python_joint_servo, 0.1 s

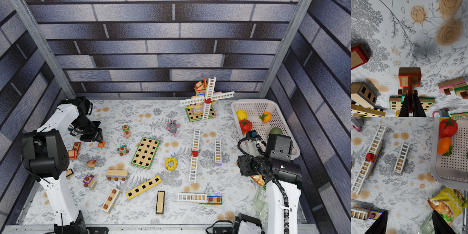R joints -18 50 58 -66 -15 -22, 217 -326 203, 56 9 -82, 16 -99 0, 58. L joints 6 119 99 -73 14 -76, 391 302 78, -2 -25 -97, 99 -14 2, 5. Camera -120 -59 874, 64 0 -77, 0 -100 0
right.servo_j([-0.309, 0.879, 1.008, -1.143, -0.269, -0.391])
right.gripper.move(0.058)
left.servo_j([0.101, 2.072, 1.736, -1.274, 0.249, -1.320])
left.gripper.move(0.005)

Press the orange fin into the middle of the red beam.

left.servo_j([0.121, 2.028, 1.755, -1.312, 0.156, -0.823])
left.gripper.move(0.000)
